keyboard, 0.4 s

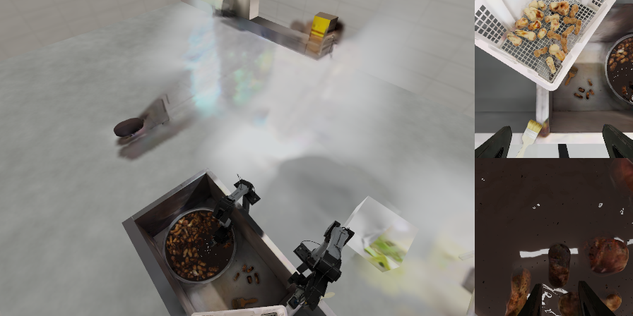R -128 1688 484, -25 95 -20, -63 -1 78, 38. L 256 1135 91, -39 87 -29, -63 -2 78, 92. Camera 1447, 0 80 60, 100 0 0

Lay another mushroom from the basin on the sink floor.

R> a7 f29 s5
